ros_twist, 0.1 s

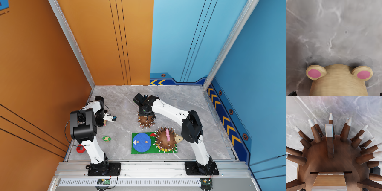R 345 38 124, 36 2 -93, 5 -100 0, 58. L 330 394 30, 3 18 -98, -100 8 -2, 88. Camera -124 56 884, 65 0 -76, 0 -100 -1

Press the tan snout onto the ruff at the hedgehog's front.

right_twist: {linear: {x: -0.005, y: 0.001, z: 0.002}, angular: {x: 0.00, y: 0.00, z: 0.00}}
right_gripper: {position: 0.058}
left_twist: {linear: {x: 0.004, y: 0.004, z: 0.003}, angular: {x: 0.00, y: 0.00, z: 0.00}}
left_gripper: {position: 0.089}
